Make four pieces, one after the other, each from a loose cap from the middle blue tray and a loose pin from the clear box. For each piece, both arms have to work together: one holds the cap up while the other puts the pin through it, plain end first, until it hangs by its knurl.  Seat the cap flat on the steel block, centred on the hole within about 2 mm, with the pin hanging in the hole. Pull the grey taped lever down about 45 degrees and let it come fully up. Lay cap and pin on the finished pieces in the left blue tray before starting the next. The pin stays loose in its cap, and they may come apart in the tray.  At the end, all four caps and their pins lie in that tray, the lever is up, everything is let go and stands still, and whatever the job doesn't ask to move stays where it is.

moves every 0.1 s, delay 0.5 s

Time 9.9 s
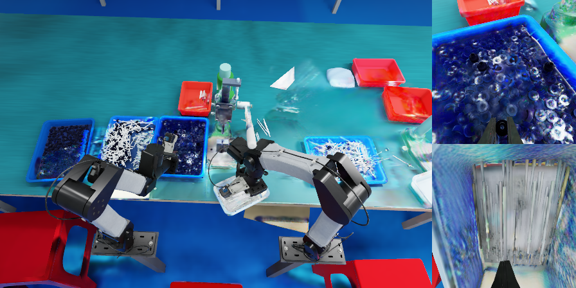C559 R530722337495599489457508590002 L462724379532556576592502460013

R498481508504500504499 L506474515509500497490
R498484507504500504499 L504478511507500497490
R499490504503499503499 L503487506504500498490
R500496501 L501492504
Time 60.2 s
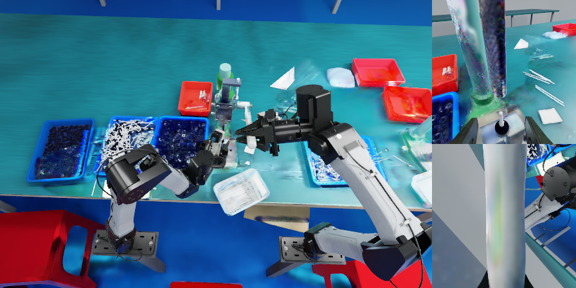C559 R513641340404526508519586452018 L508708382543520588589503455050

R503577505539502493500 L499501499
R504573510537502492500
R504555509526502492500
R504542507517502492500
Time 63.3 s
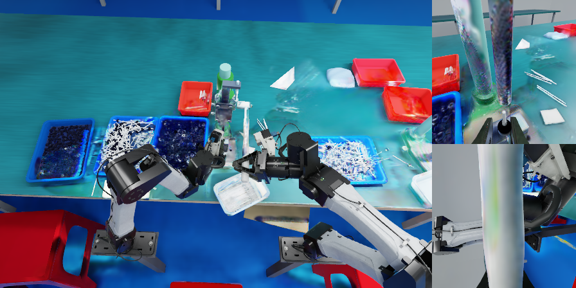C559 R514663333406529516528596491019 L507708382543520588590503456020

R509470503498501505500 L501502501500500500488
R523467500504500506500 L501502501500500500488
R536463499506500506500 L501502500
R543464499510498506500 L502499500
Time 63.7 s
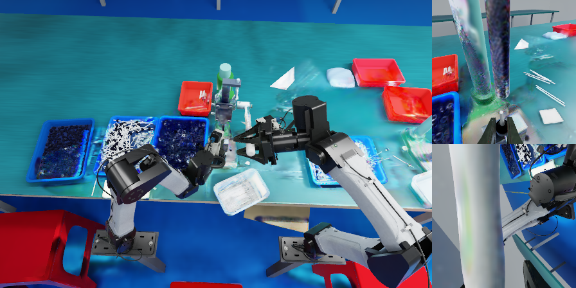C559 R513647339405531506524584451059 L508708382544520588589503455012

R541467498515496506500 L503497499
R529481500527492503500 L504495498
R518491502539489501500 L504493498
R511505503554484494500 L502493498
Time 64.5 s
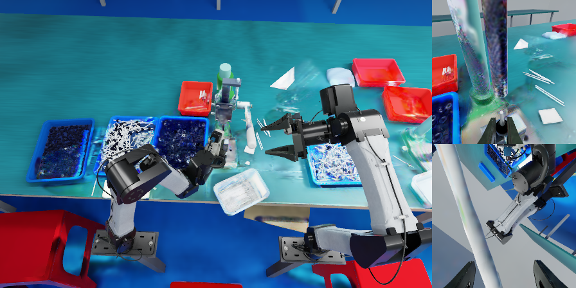C559 R532645338406535505525575439061 L508708382544520588589503455012

R516535505567467472460 L501490485
R515529507559468475472 L499487478
R514523507552471477490 L497483473
R510510507539478484500 L486480472
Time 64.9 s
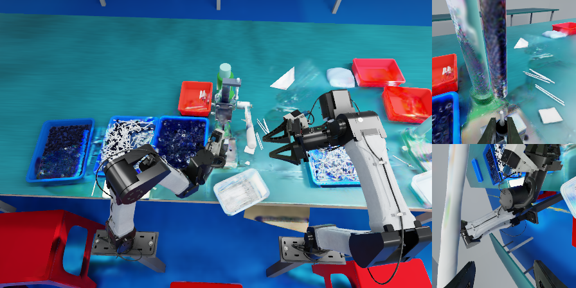C559 R536657339413549508548587488061 L508708382544521588589503455012

R507499506529485490500 L473479475501498498490
R504498506522485493500 L454483484499496499490
R502501504519482493500 L443485490498496499490
R504514502519470489500 L431491503489494500490
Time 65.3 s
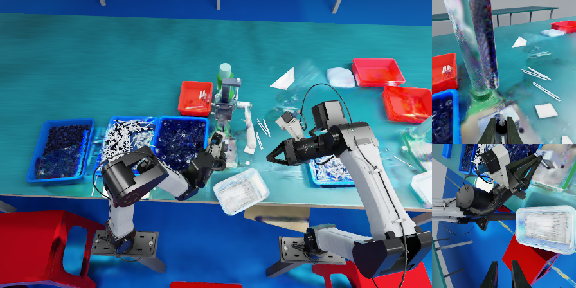C559 R540671339427567511564563543012 L509707377545522587588504453012

R506527501520460484500 L426496510481494502490
R507535502523451481500 L427495516473493500490
R508538502525446480500 L431494520469493499490
R510540502525444479500 L438486527469493497490
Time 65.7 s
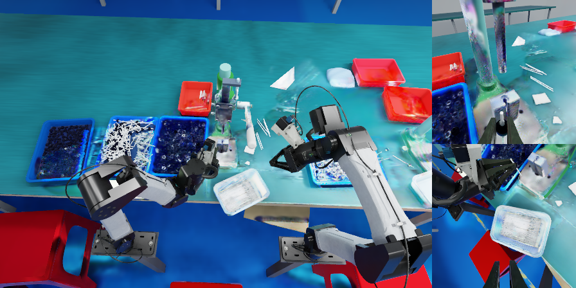C559 R543675339433573513563547562012 L496703371543524587589505455012

R512542503525443478500 L440482530470493498490
R507542504523446480500 L439488531469495500490
R500540508522450482500 L435495531468496503490
R484537508518460485500 L434497531470496504490
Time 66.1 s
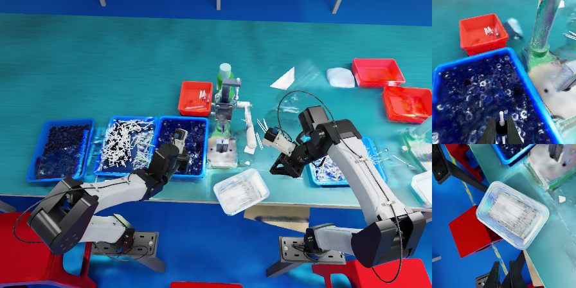C559 R545688337447584494538531587012 L465710375523560576595504468012

R470535508515468489500 L433498532472497506490
R462530508511478492500 L440506528480498506490
R461525507509484495500 L446515524487500506490
R469515509508491498500 L460521513493502505490
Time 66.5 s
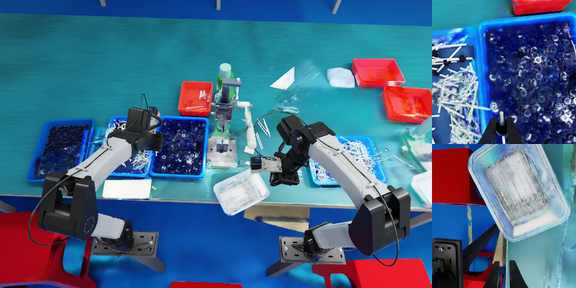C559 R547704334474595484490514599012 L441709383511590543599496484012

R477505510507495500500 L470524507497503504490
R484498512507498502500 L482518504500503504490
R485494513507499504500 L489515502501502503490
R485492513506500505500 L494512497499502503490
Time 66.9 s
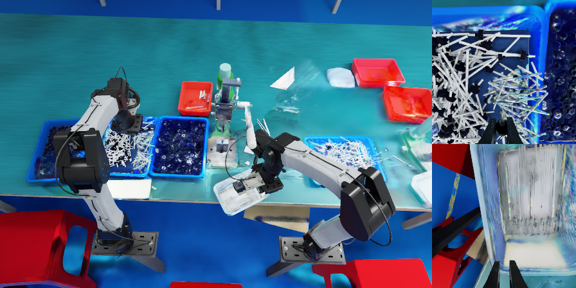C559 R537717333492599485461510591012 L421713393505599514600496492012

R485492512506500505500 L495510494498501502490
R485491512506500505500 L494507496
R485491512506500506500 L494506496
R488491511505500505500 L495506496
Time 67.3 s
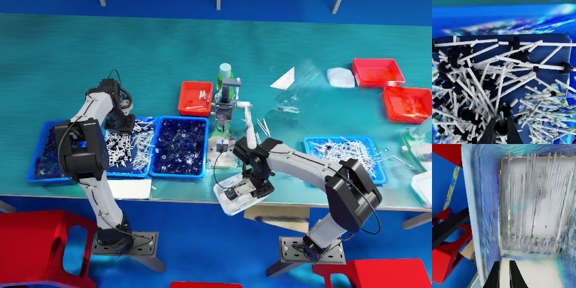C559 R534721332497599486457511590012 L415719395503599513600498491012

R491492509503500504500 L495506496
R494494505502500503500 L496504497
R496497503 L496502498
R498498501 L498502499
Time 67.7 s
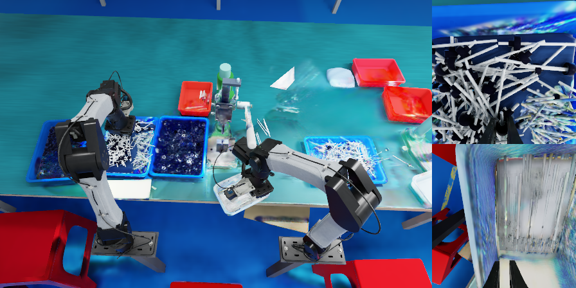C559 R533721333496599488457509590012 L415720395503599512600498491013

R499498501
hold
hold
hold
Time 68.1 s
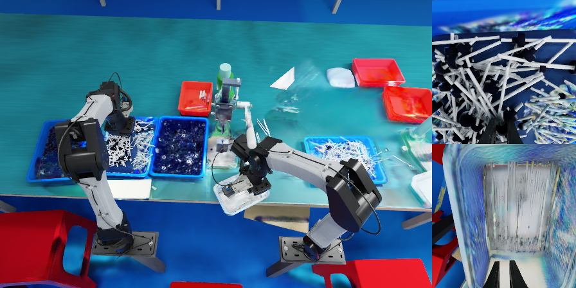C559 R531719335493599491457505590012 L414721394502599511600499490013

L501500500500500500518
L500500500500500500518
L500500500500500500513
hold
hold
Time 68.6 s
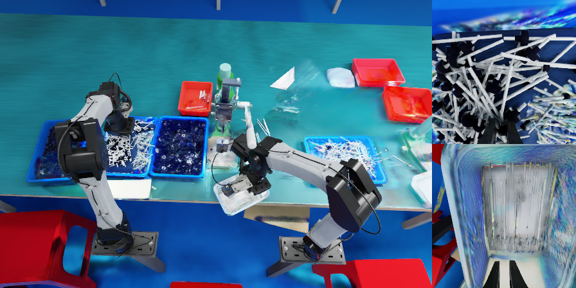C559 R531719336493599491457505590012 L414721394501599511600500490013

hold
L500496500
L500491500
R499504499 L507481502504501500500
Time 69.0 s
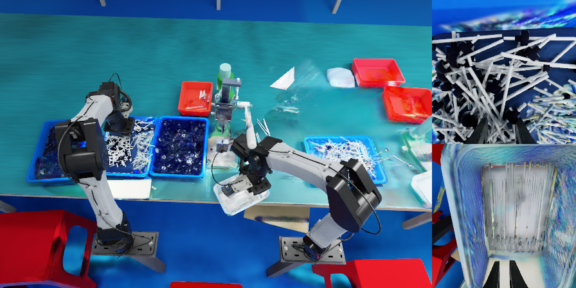C559 R531719336493599491457505590012 L414721394501599511600500490029

R499508499 L514470505509501499500
R500517498 L537468511523503498500
R502527495 L559468516536504497500
R506532490497500496500 L584475513542507494500
R509532487495500494500 L592486509543507491500
R509526487495500494500 L588497505540505490500
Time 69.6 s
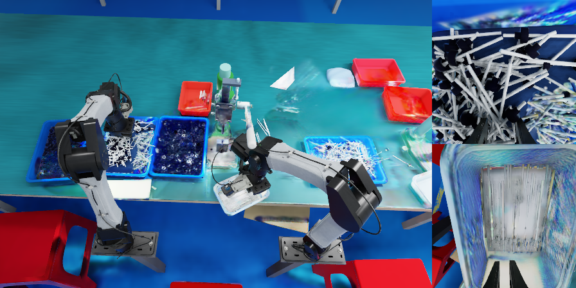C559 R530719337491599493457503590012 L414721394502599511600500490029

R509520489495501494500 L579504502536504490500
R509516490495501494500 L555514501525500493500
R509515490495501495500 L534526502514498496500
R509515490496500495500 L514533502503497498500
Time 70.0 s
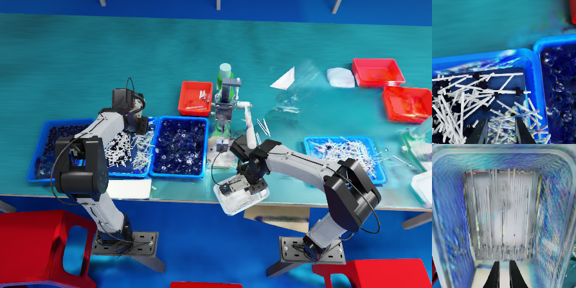C559 R528723338488599496456498590012 L436714402508580560598504481029

R509515490496500495500 L506527502500497499500
R507512492497500496500 L504511502
R504507496498500497500 L505503501
R502503499 L506497500
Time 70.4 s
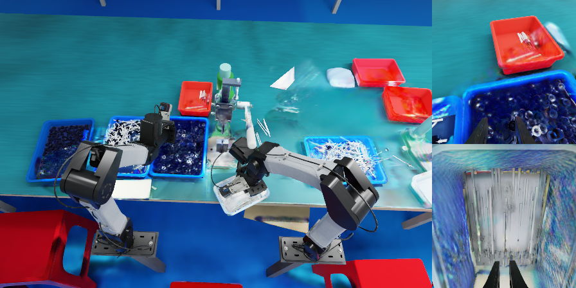C559 R528724338488599495456499590012 L459716404520550584597503475029

L507497500
L507496500
L507497500
L506497500
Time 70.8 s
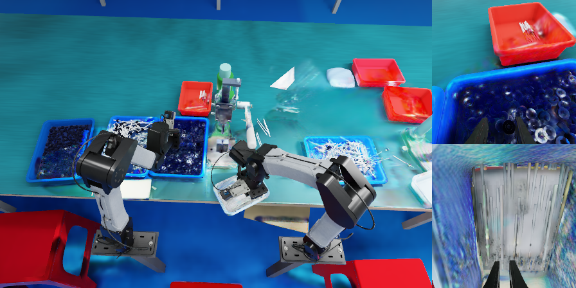C559 R530728335492599491457504590012 L459724405518551584597504477029

L504497501
L502497501
L501497501
L500497501
